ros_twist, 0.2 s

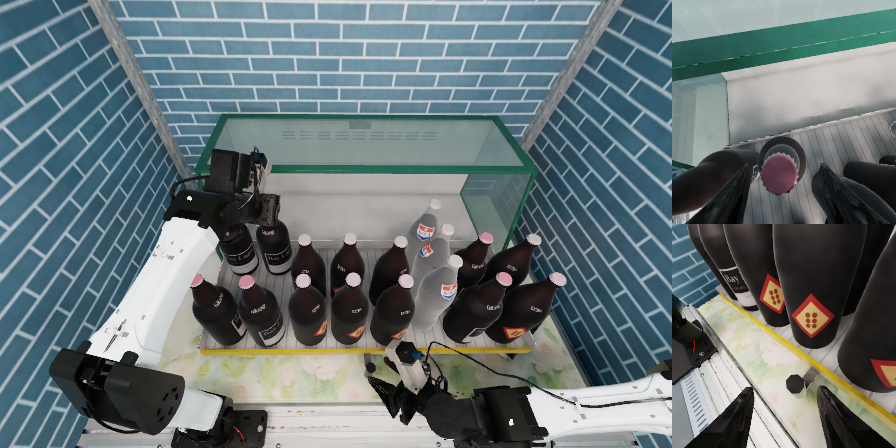R 88 -45 138, 55 69 -46, 70 -69 -20, 55. L 407 219 311, 70 -15 -69, -21 -98 0, 60. Camera -61 61 798, 65 -2 -76, -1 -100 1

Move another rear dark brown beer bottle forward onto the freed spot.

right_twist: {linear: {x: 0.000, y: 0.000, z: 0.000}, angular: {x: 0.00, y: 0.00, z: 0.00}}
right_gripper: {position: 0.055}
left_twist: {linear: {x: 0.021, y: 0.001, z: -0.037}, angular: {x: 0.04, y: 0.11, z: 0.00}}
left_gripper: {position: 0.054}
